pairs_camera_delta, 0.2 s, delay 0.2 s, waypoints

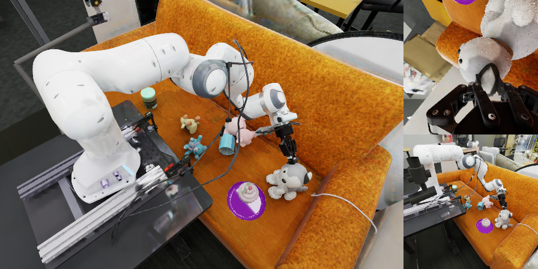R 395 115 969, 26 96 -8, 65 -11 75, 30. Camera 1056, 0 -56 -83

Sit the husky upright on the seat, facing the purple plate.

position x=-6 y=-22 z=+0 rotation rx=+0.9 ry=-0.3 rz=-0.5 grip=+34
